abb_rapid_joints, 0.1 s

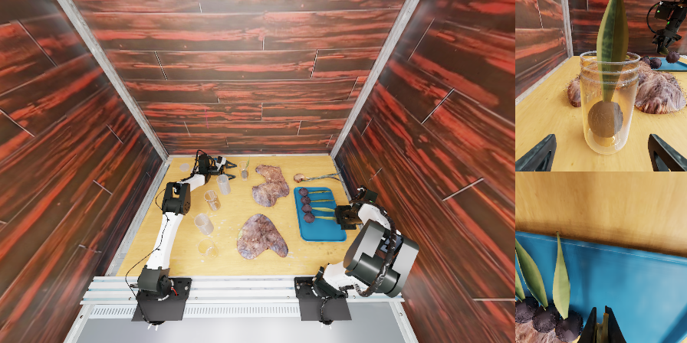R joints -36 88 51 -41 -16 54, 263 -438 58, 31 11 -94, -95 -2 -32, 9. L joints -7 165 126 23 84 16, 570 76 59, 0 -100 -3, -100 0 1, 83. Camera -46 -66 797, 64 0 -77, -1 -100 -1
T_ROB_R: MoveAbsJ [-35.7,88.3,50.8,-41.0,-16.3,54.0], vmax, fine, tool0;
T_ROB_R: g_MoveTo 8.5;
T_ROB_L: MoveAbsJ [-6.6,165.2,126.2,22.7,83.7,15.9], vmax, fine, tool0;
T_ROB_L: g_MoveTo 82.9;

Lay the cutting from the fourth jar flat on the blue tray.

T_ROB_R: MoveAbsJ [-35.4,88.9,50.4,-39.8,-16.1,54.1], vmax, fine, tool0;
T_ROB_R: g_MoveTo 0.0;
T_ROB_L: MoveAbsJ [-6.5,165.1,126.2,22.3,83.3,16.0], vmax, fine, tool0;
T_ROB_L: g_MoveTo 83.9;
